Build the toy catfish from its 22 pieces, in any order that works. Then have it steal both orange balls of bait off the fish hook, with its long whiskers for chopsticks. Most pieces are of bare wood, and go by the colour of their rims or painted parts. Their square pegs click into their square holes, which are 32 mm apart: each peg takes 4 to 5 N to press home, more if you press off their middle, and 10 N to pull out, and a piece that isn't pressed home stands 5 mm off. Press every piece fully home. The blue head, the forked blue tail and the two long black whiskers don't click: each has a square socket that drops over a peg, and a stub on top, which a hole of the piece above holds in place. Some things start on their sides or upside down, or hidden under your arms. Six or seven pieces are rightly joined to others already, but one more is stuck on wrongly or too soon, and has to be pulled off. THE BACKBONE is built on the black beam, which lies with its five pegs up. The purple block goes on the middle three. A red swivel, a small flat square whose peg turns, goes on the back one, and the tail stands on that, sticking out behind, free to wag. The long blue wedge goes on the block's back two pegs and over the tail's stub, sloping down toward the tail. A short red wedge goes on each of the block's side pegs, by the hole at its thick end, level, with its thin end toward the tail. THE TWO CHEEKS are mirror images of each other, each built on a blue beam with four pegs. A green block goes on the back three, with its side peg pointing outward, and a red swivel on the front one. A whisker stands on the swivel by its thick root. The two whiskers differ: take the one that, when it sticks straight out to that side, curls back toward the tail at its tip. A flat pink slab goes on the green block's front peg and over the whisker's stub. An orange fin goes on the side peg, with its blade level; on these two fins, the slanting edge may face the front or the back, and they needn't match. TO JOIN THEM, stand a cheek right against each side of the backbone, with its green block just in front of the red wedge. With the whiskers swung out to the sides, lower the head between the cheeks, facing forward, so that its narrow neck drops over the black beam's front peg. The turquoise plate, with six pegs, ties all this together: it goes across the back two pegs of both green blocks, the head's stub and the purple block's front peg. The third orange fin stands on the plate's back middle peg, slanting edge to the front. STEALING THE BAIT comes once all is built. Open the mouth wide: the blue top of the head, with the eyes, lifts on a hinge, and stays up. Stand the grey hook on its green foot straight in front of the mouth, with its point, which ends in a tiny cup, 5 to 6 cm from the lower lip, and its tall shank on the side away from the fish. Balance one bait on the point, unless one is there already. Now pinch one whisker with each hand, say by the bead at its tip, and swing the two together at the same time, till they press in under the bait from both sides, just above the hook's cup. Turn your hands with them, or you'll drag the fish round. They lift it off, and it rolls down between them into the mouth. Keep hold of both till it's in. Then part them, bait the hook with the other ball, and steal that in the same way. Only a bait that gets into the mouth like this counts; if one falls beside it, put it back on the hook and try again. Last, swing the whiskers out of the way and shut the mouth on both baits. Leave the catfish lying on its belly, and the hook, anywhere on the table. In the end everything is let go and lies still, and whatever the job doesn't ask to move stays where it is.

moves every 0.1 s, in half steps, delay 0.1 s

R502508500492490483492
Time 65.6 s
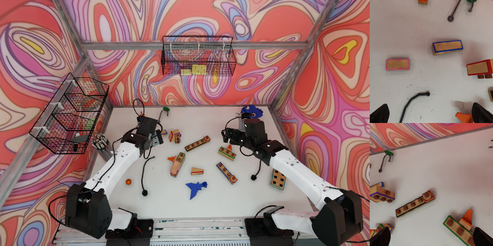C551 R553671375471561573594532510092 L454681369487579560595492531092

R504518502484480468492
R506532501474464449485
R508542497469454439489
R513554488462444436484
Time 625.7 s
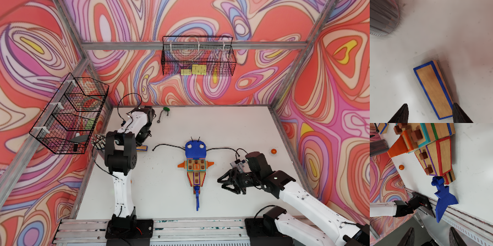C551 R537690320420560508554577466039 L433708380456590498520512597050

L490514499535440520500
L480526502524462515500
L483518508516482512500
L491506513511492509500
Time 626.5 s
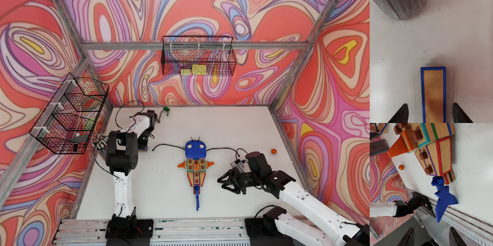C551 R537690320420560508554577466039 L431713379452588498499502600050

L495488507503498508500
L495488509503498508500
L495488509503498508500
L497488508503498508500
L497488508505498507500
L497486508505498507500
L497486508505498507500
L497486506503500508500
L497486506503500508500
L489500507503498508500
L483510508503498508500
L481514508503498508500
L481518506503500508500
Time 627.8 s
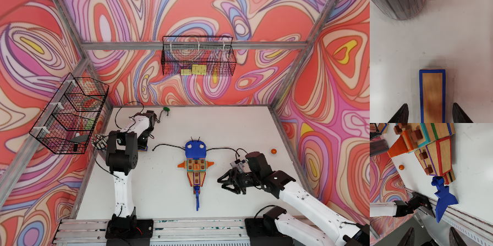C551 R537690320420560508554577466039 L430715380453588498498501600050

L485514508503502508500
L487512510503502508500
L487508512503502510500
L489504511501502510500
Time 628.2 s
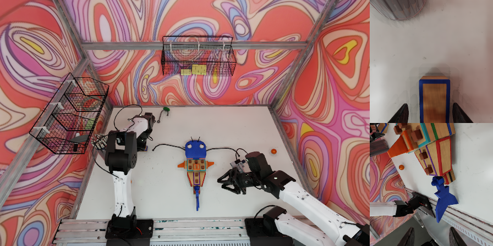C551 R537690320420560508554577466039 L428718380453588499498500600050

L489504507501502508500
L487506506501502508500
L487504506501502508500
L489500507501502508500
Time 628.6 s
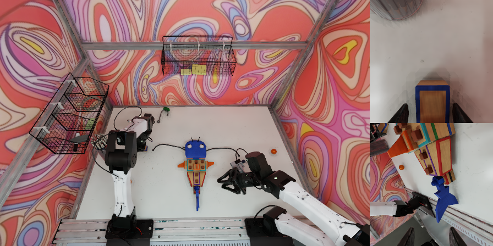C551 R537690320420560508554577466039 L427720380452588498498500600050

L493496509501502508500
L495494507501502508500
L496494504501502508500
L496492504501502508500
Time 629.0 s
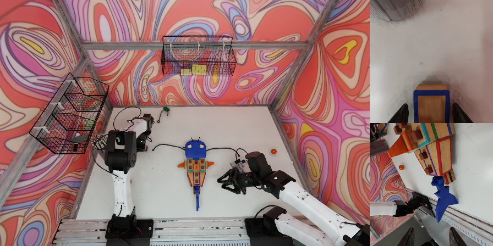C551 R537690320420560508554577466039 L426721380452588499498500600050

L496492504499502508500
L496490504501500508500
L496490504501500508500
L496490504501500508500
L496490504501502508500
L496490504501502508500
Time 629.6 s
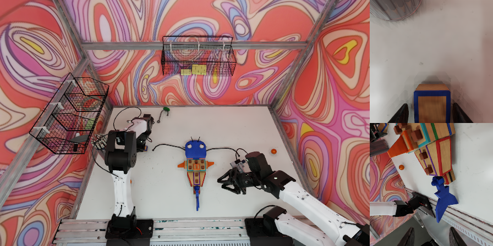C551 R537690320420560508554577466039 L426721380452588499498500600050

L496490504501500508500
L498492504501500506500
L498492504501500506500
L498492504
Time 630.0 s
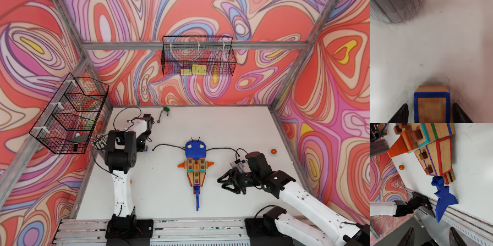C551 R537690320420560508554577466039 L426721380451587499498500600050

L500494504
L500494504
L500494504
L500494504
L500492504
L500492504
L502492504
L502492504
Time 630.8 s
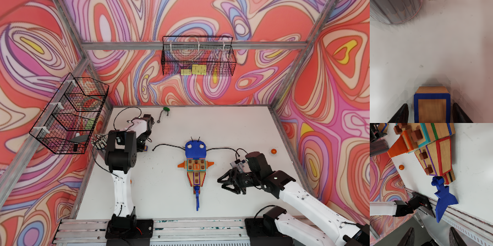C551 R537690320420560508554577466039 L425721380450587499498500600050

L502492504
L502492504
L502492504
L502494504
L500494504
L500496504
L502496502
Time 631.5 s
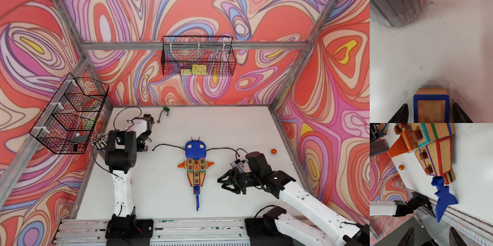C551 R537690320420560508554577466040 L425720380449586499497500600050

L502496502
L502496502
L502496502
L502496502
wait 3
L502500502500502500460
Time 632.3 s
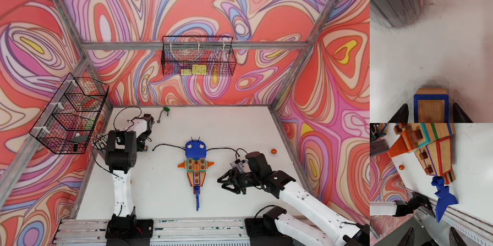C551 R537690320420560508554577466040 L425720380449586499498500600050

L500500502500502500460
L500500502500502500468
L500500502500500500470
L500500502500500500470
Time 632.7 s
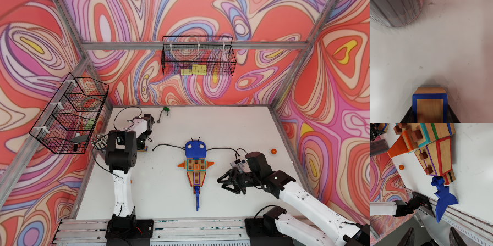C551 R537690320420560508554577466040 L425720380449586499498500600030

L500500500500500500470
R526484517509510491500 L501466506504500500490
R553468536518520482500 L501432510508500499490
R587464558522530463500 L507394505508504499490
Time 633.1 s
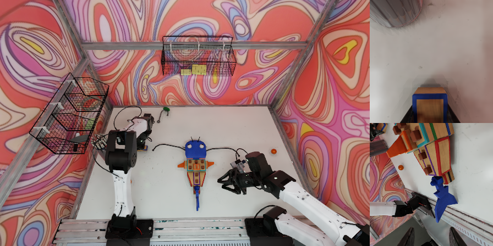C551 R540687323423562515555576466040 L425717382449586499498499600031

R611472572520536447500 L513368494506508499490
R607492558510532446500 L526334479504514498490
R599508541502524451500 L534316468504518498490
R568520514496512466500 L554320449500530498490
